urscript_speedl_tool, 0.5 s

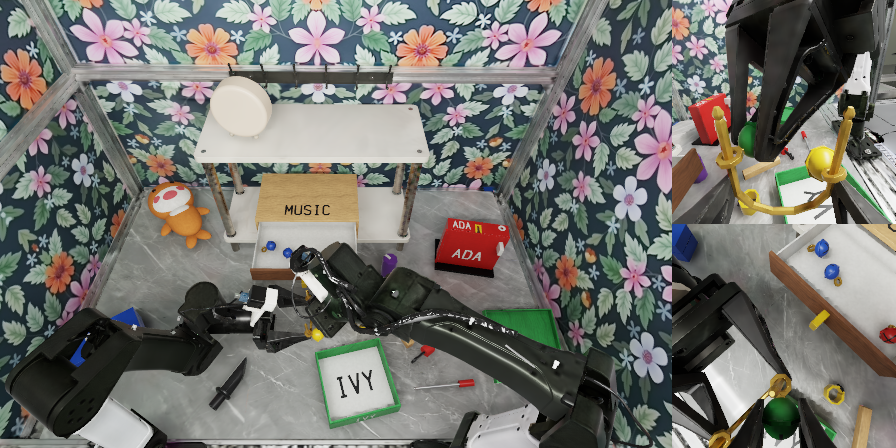R -30 651 353, -46 78 42, 67 0 74, 25. L -55 683 339, 100 -3 -2, -2 9 -100, 68. Camera 883, 1 76 65, 100 -1 0

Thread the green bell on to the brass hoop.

speedl(in_tool([-0.004, -0.004, 0.010, 0.00, 0.03, 0.00]), a=5) # right
rq_move(216) # right
speedl(in_tool([0.000, 0.001, 0.002, 0.00, 0.01, 0.01]), a=5) # left
rq_move(100) # left
